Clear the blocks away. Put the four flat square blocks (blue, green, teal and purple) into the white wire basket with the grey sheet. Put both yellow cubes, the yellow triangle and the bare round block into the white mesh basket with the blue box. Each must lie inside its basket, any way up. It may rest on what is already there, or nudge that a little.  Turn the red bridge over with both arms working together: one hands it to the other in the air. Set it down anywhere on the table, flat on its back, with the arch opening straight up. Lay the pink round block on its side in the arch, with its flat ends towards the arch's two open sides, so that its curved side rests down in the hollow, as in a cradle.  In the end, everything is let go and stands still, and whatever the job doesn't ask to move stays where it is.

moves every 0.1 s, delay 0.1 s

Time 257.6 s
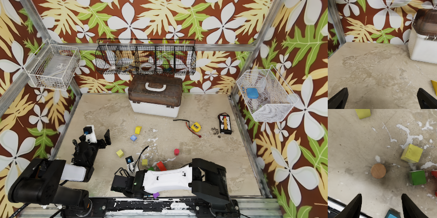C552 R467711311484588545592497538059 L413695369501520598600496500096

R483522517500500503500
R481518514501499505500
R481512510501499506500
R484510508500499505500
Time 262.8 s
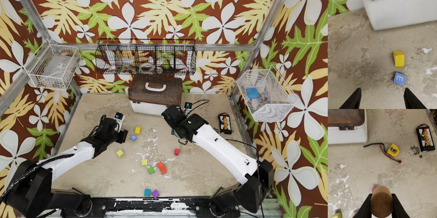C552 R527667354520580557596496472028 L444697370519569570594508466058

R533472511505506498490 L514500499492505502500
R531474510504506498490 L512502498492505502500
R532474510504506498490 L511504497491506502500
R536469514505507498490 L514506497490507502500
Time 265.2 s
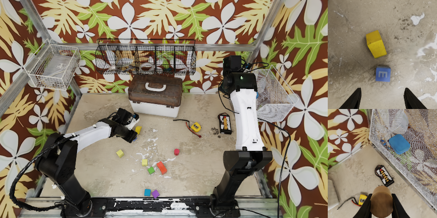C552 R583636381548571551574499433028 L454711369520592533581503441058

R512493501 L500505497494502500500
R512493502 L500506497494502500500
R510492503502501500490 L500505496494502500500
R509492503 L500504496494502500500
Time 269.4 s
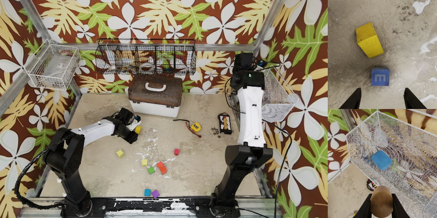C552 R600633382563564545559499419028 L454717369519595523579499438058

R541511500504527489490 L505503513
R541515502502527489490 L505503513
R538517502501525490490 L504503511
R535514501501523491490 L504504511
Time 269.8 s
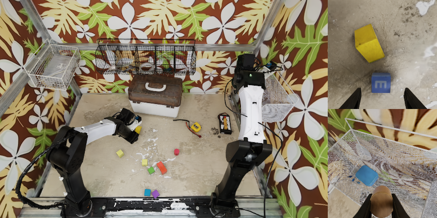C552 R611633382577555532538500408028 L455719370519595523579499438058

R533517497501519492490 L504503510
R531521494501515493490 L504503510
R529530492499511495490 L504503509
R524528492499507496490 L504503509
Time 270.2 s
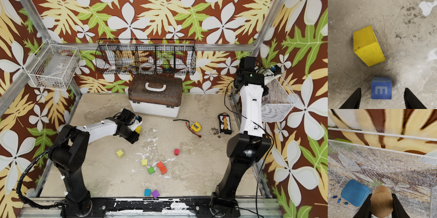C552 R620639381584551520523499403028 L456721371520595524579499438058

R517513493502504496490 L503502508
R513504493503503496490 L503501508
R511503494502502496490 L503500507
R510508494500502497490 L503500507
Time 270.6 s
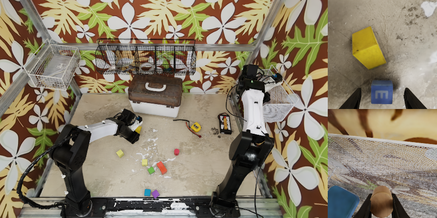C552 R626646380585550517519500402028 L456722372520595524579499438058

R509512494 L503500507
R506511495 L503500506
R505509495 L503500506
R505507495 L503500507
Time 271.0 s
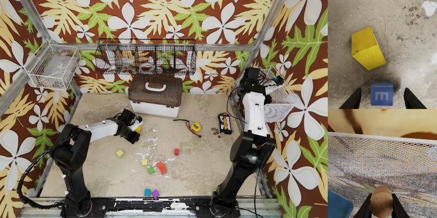C552 R628649379586549516519500402028 L456723372520595524579499438058

R505508494 L503500506
R505510494 L502500504
R503509495 L501500502
R502506496 L501500502
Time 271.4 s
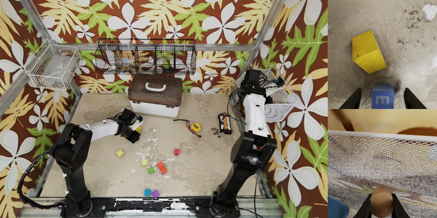C552 R630650378586548516518500402028 L456723373520595524579499438058

R500504497 L501500502
R500504496 L501500502
R499504496
R499505496
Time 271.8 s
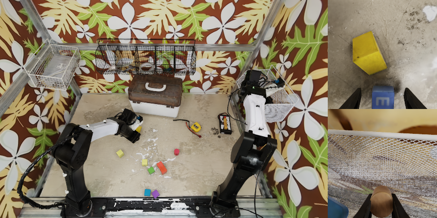C552 R630650378587548516518500402028 L457723373520595525579499438058

R500504496
R500503497
R500502498
hold
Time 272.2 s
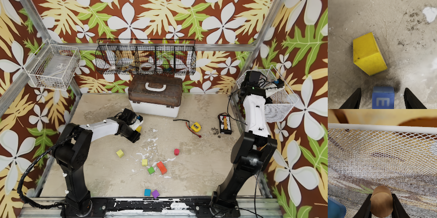C552 R630651378586548516518499402028 L457723374520595525579499438058

hold
hold
hold
R500500499500500500517 L499500500499500501460
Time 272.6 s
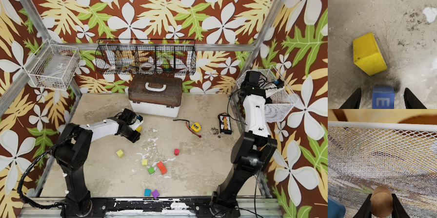C552 R630651377586548516518499402028 L457723374520595525579499438058

R500500499500500500517 L499500500500500501460
R500500499500500500515 L499500499499500501462
L498501497499500501472
L498501497499500500472
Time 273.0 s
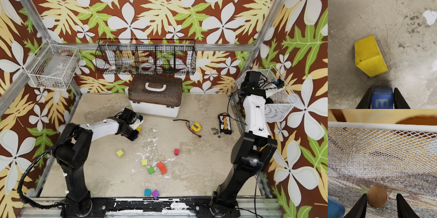C552 R630651377586548516518499402044 L457722374520595525579500438029

L499501497499500500472
R493491503 L499494497500499500490
R487481505 L499488497501498500490
R481472508 L499478499502497500490
R479473510 L499469501504496499490
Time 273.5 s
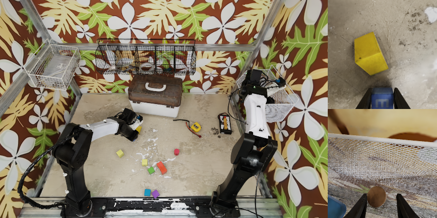C552 R629646377586548516518500402044 L456723374519595524579500439029

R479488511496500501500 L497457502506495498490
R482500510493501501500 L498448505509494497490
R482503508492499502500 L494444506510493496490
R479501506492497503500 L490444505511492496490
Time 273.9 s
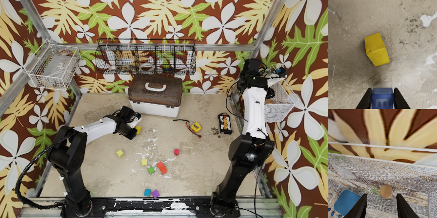C552 R623636379586546519520503402044 L455714374518594528582501443029

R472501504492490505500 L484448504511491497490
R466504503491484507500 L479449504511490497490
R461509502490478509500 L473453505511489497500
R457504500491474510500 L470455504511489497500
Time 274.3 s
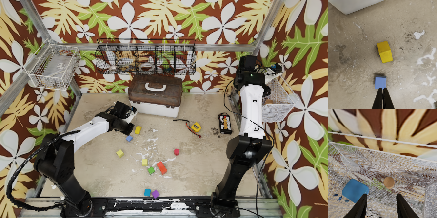C552 R616634380583551523528499404044 L452701375519591538586503450000

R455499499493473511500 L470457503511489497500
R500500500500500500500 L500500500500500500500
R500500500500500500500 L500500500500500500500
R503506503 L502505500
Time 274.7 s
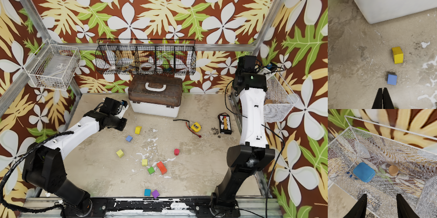C552 R609631378575556534543498410044 L445692377517587546590505457000

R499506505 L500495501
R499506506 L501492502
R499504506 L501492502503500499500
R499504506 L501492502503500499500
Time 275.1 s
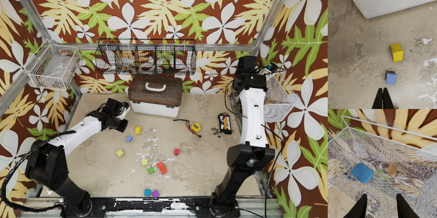C552 R609632377576556534542497409044 L446694376516589543590505457000

R499505506 L503496497500503499540
R499504505 L505500492496505500540
R499504505 L507512487493507501540
R500504505 L508521486491509501519
R500504504 L509528487491509501510
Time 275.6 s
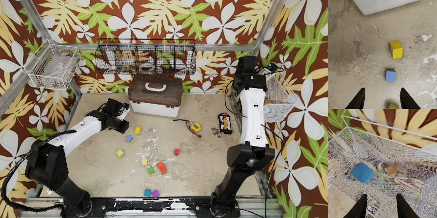C552 R609632378576556533542497409044 L445695375516590540589505455052

R501502503 L508525489492508500500
L506525490493507500500
R500498501 L504524492494505500500
R500498501 L504526493495505500500
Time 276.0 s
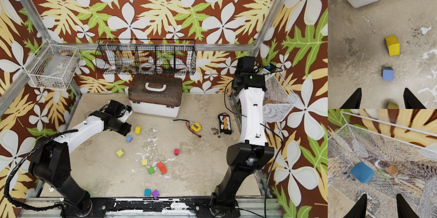C552 R609633378576557533542496409044 L447700373517592535587503450057

L504525494495504500500
L504522495497504499500
L504519496497504499500
L504518496498504499500
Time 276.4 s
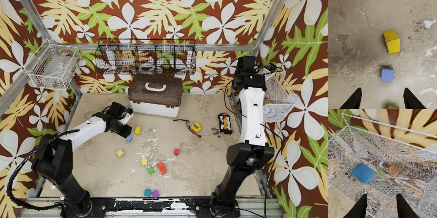C552 R609633379576556533542497409044 L447705372517593532586502449057

L504518496497503499500
L503518496497503499500
L503515496497503499500
L503513495498503499500
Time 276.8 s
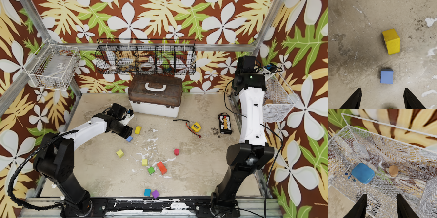C552 R609633379576556533542497409044 L447707372517594531585502448057

L502511495498502499500
L502510495498502499500
L502509495498502499500
L502509495498502499500
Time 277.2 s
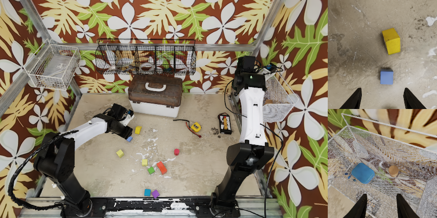C552 R609633379576556533542497409044 L447708372517594531585502448057

L502508496498502499500
L501506498
L501503499
hold
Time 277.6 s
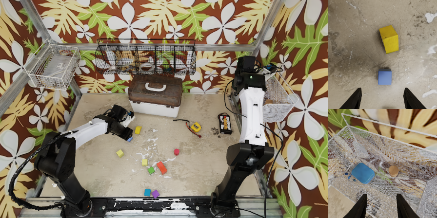C552 R609633379576556533542497409044 L448710371518594529584500446057

hold
hold
L502509502
L503517504499499501500
L503517504
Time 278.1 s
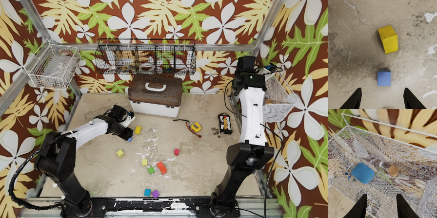C552 R609633379576556533542497409044 L448711371519594529584500446057

L503516504
L503511505
L504510505
L503510505
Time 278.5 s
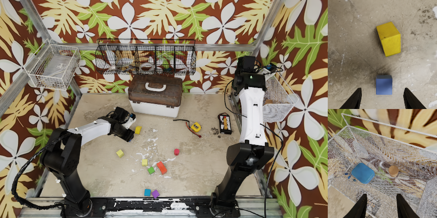C552 R609633379576556533542497409044 L449717372518594527584499446057

L502508504
L502507504
L502507503501497500500
L502508503500497500500
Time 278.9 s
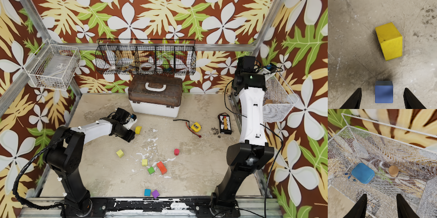C552 R609633379576556533542497409044 L450719373519594528584499445057

L501508502
L500505502
L500502502
hold
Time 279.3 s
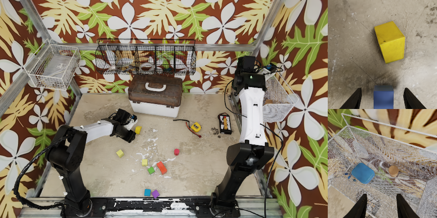C552 R609633379576556533542497409044 L450722373519594527584499446057

hold
hold
hold
R499502502
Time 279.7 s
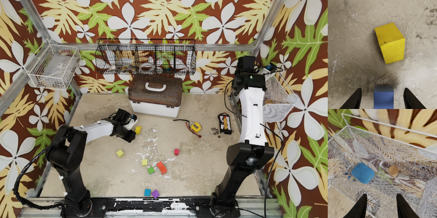C552 R609633379576556533542497409044 L450722374519594528584499446057

R499504505
R499504504 L499500501501499501460
R500503504 L499499501501499501460
R499502502 L499500500501500501462
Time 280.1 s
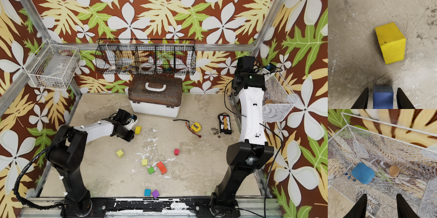C552 R609634379576556533542497409044 L450722374518594528585499447032

R499501502 L499500500500500501473
L499500500500500501473
L499500500500500500473
R492500499499495502500 L499492499
R485498497498491503500 L499484498499500501490
R475498497496484506500 L498472498500499501490
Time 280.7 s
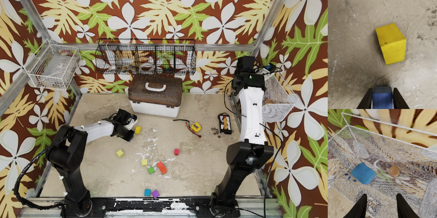C552 R609634380576556533542497409044 L450722374518594528585500448027

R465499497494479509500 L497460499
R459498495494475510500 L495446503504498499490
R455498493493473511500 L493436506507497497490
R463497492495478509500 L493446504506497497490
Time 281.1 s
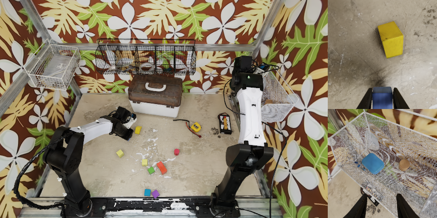C552 R602635381566563541556496417044 L449715373516595527585500448027

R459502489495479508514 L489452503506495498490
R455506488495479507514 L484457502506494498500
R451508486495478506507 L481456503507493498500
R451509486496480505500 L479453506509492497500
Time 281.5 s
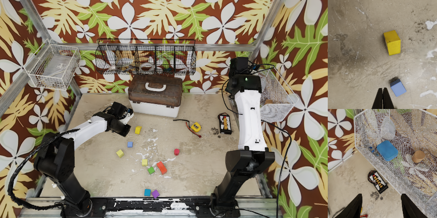C552 R590637380553569549570496429058 L446705373516594531587501451000

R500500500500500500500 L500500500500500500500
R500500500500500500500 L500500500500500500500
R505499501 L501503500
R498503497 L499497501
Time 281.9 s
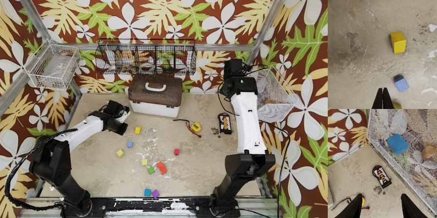C552 R585638380549570552575496434058 L444702373515593533589502454000

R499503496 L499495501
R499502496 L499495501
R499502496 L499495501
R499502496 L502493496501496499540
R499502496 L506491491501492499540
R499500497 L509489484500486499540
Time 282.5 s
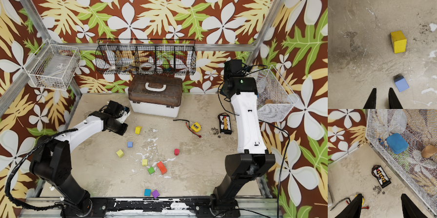C552 R585639380550571551575495434058 L444702373514593533590502456027

R499497497 L512485478500483499519
R499496497 L512486475499478498510
R499496497 L509490473498474498500
R499496498 L505505476498472499500
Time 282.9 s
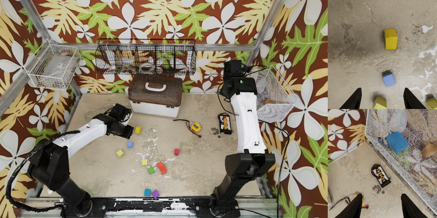C552 R585639380550571550575494434058 L450700367511593534595501468057

R499498498 L501515480498473500500
L497516487498477500500
L497514495500482499500
L497513501501486499500
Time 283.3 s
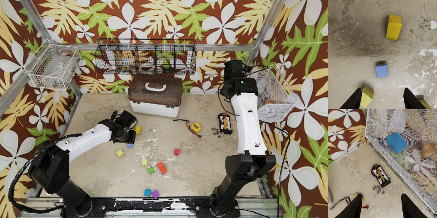C552 R585638379550570551575495434058 L451704360503595532599500489057

L498516501501490500500
L499515501500492501500
L500513501500494501500
L500511501500495501500
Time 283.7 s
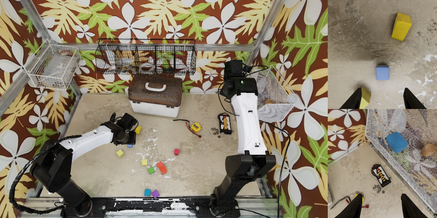C552 R585638379549571551575495434058 L451708360501594533600500499057

L499512500500495501500
L498512500500495501500
L498511500500496501500
L499507500
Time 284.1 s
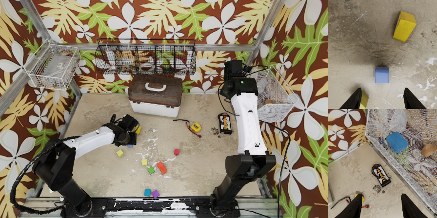C552 R585638379549571551575495434058 L451711360500594533600499503057

L499505500
L499503500
L498504499
L498504499
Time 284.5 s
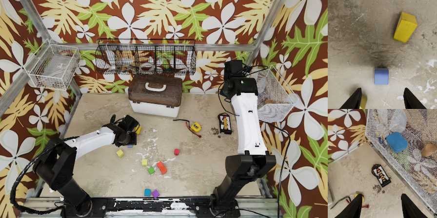C552 R585638379549571551575495434058 L451711360500594534600498505057

L498504499
L498503499
L498502499
hold
hold
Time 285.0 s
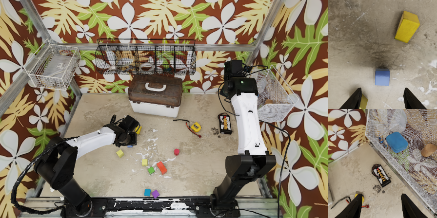C552 R585638379549571551575495434058 L451712360499594534600500505057

hold
L500511499498501501500
L500518499497502502500
L500519500497502501500
L501516503
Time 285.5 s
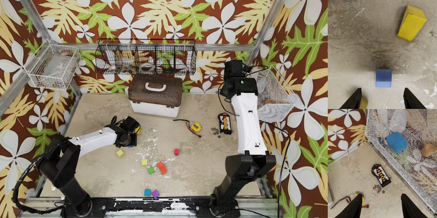C552 R585638379549571551575495434058 L450716359497595531600502505057

L502511506
L503510507
L502510506
L502508506
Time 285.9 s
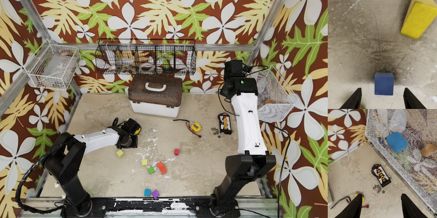C552 R585638379549571551575495434058 L451720359496595530600503505057

L502507506
L501507507
L500508506
L500507505
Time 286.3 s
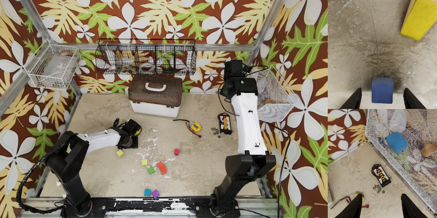C552 R585638379549571551575495434058 L451723360496595531600502504057

L500504504
L501501504
L501500504
L500500503
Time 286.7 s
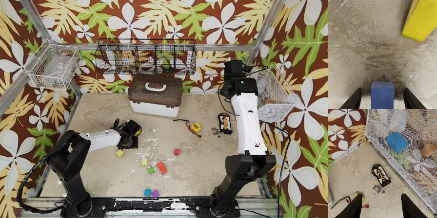C552 R585638379549571551575495434058 L451724361496595531600502504057

L500500503
L501500502
hold
L502500500
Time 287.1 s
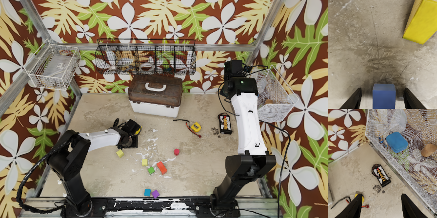C552 R585638379549571551575495434058 L450724362497595531600502504057

L502499500
hold
hold
hold
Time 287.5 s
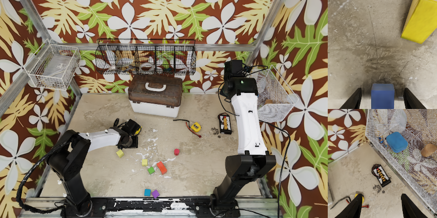C552 R585638379549571551575495434058 L451725361498595531600501503057

L501499500500500500460
L501499500500500500460
L500499500500500501462
L500499500500500501473
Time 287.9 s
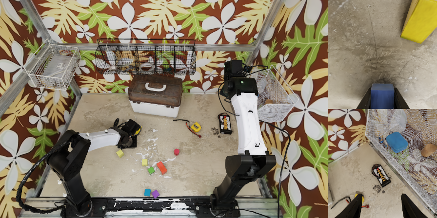C552 R585638379549571551575495434058 L451725361498595531600501503027

L500499501500500501473
L500499501500500501473
R489505497499497500500 L500488501
R477509494499494500500 L501477501
R465514492498490500500 L499465502502500500490
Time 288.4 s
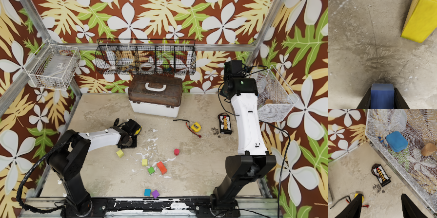C552 R584639378548571551576495435058 L451724361497595530600502503027

R459514492499489500500 L497457503
R462512494500490500500 L495454502504499499490
R463513495500490501500 L492452503505499500490
R462514495500490501500 L486453503506498500490
